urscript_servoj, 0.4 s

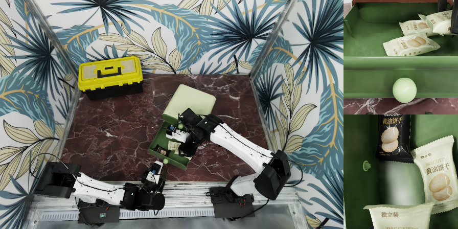R joints 43 81 69 -66 -18 -17, 170 -76 159, -10 36 -93, 87 -43 -26, 36. L joints -99 78 26 4 -64 -45, 108 23 110, 83 -43 -35, -46 -89 0, 44. Camera -111 -10 962, 50 -2 -86, -3 -100 1
servoj([0.7513, 1.4164, 1.2054, -1.1599, -0.3209, -0.2931]) # right
rq_move(153) # right
servoj([-1.7215, 1.3568, 0.4505, 0.0694, -1.1198, -0.7785]) # left
rq_move(130) # left

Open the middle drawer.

servoj([0.7995, 1.4508, 1.1156, -1.0364, -0.3208, -0.2266]) # right
rq_move(159) # right
servoj([-1.7544, 1.3525, 0.4732, -0.0136, -1.1409, -0.8284]) # left
rq_move(131) # left
